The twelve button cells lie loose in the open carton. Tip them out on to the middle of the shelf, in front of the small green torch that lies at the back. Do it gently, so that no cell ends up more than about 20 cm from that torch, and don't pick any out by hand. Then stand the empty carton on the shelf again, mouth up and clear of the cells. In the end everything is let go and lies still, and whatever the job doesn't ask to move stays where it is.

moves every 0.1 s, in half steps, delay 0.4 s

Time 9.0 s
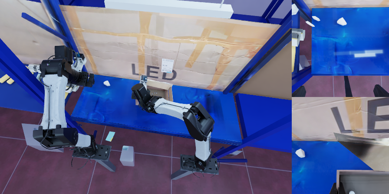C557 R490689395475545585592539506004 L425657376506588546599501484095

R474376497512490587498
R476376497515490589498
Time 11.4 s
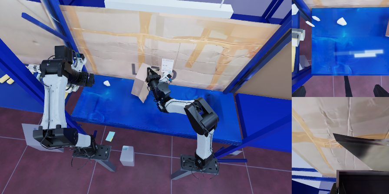C557 R509664411469482593481597512004 L425657376506588546599501484095

R500482502512474547498
R498480500512476547498
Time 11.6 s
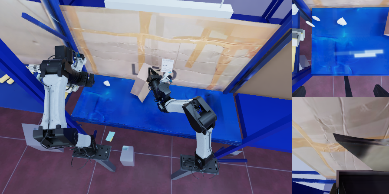C557 R511666413471481594475596512004 L425657376506588546599501484095

R494478498512476547498
R492474496512478547498
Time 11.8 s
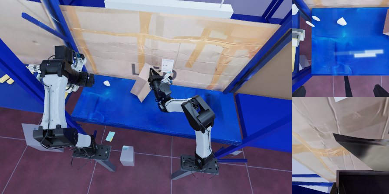C557 R513669415472481594470595510004 L425657376506588546599501484095

R488472495512478545498
R484472493512478543498
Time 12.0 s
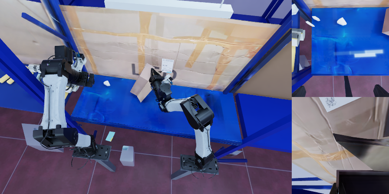C557 R516673417474481595464593508004 L425657376506588546599501484095

R482470491512478537498
R478468491512478531498
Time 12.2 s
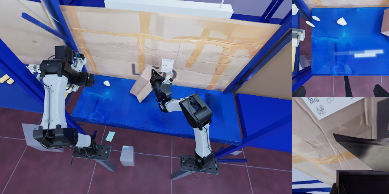C557 R516675417474482595461592507004 L425657376506588546599501484095

R476468491511478527498
R476468491513478525498
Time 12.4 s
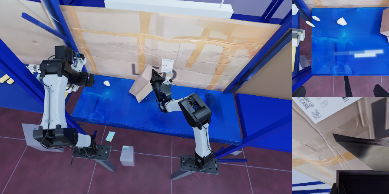C557 R517675418475481595457590507004 L425657376506588546599501484095

R478468491513478525498
R478466491513478523498
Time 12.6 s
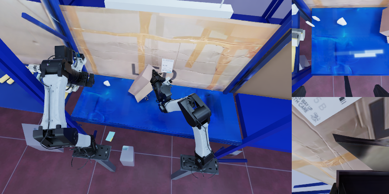C557 R517675418476480595454589507004 L425657376506588546599501484095

R480466491513480521498
R481466489513482519498
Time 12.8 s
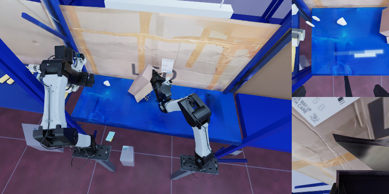C557 R517675418476480595454588506004 L425657376506588546599501484095

R488466491513488515498
R494470492511492511498
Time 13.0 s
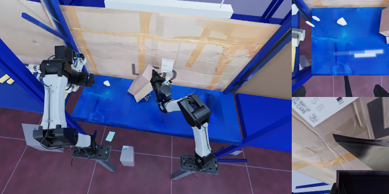C557 R516675418474479594451587506004 L425657376506588546599501484095

R498476494506496508498
R502488496
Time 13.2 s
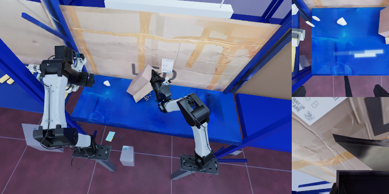C557 R515675418472478593448585505004 L425657376506588546599501484095

hold
hold
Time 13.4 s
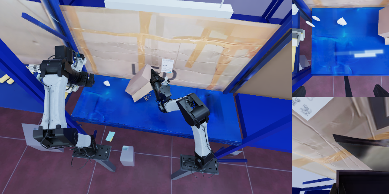C557 R514673417470474592445583506004 L425657376506588546599501484095

hold
hold
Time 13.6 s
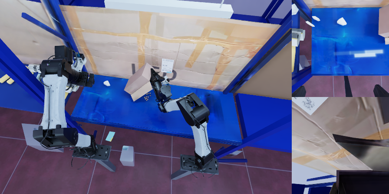C557 R514671417469472591443582506004 L425657376506588546599501484095

R504476500497502486498
R504450498495502474498
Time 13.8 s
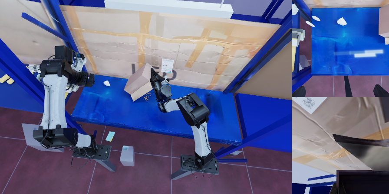C557 R514671417469472591443582506004 L425657376506588546599501484095

R510428492494500458498
R515406481495498446498
R523416471495498436498
R524446465490496426498
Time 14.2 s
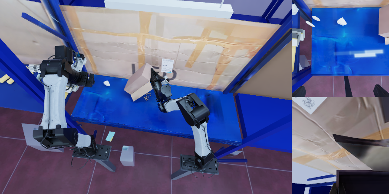C557 R514670417468476592448585505004 L425657376506588546599501484095

R524498461482494419498
R524540461474494413498
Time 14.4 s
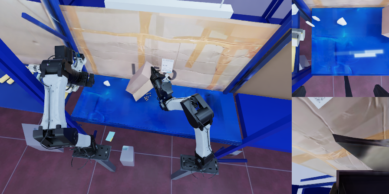C557 R516659416466477591456590506004 L425657376506588546599501484095

R526572457469494411498
R528588453467492410498
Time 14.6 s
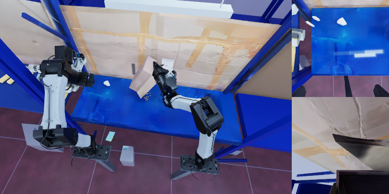C557 R518650413464478591465593509004 L425657376506588546599501484095

R529592448469490409498
R533586446471490411498
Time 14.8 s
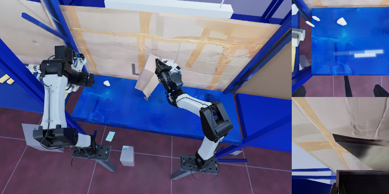C557 R520646411461486591480598507004 L425657376506588546599501484095

R535586444473490411498
R535586444475488411498
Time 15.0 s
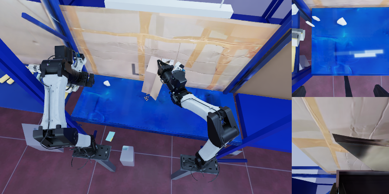C557 R522649408459498591499600502004 L425657376506588546599501484095

R535590448477488411498
R536594452479488411498
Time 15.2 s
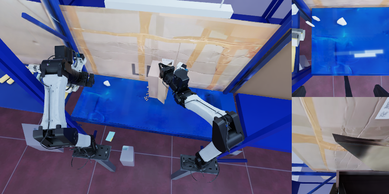C557 R524653404458513590521598495004 L425657376506588546599501484095

R534602456484488413498
R534610460485488411498
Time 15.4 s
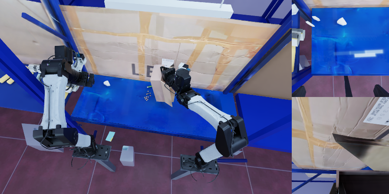C557 R526656401459522589534594493004 L425657376506588546599501484095

R534628464487488411498
R530652462485488407498
